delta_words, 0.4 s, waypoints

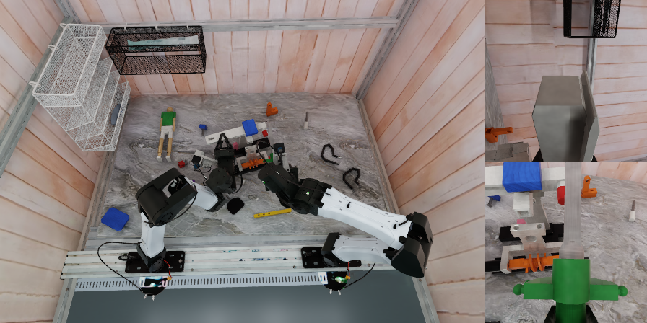R 101 758 405, -9 58 81, 99 -5 14, 20. L -77 770 528, -11 -17 98, 0 -99 -17, 24. Camera 966, -1 87 49, 100 1 0

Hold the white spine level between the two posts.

R right 0 close 20 L right 3 down 8 away 3 tipnear 2 cw 1 tipleft 2 close 24
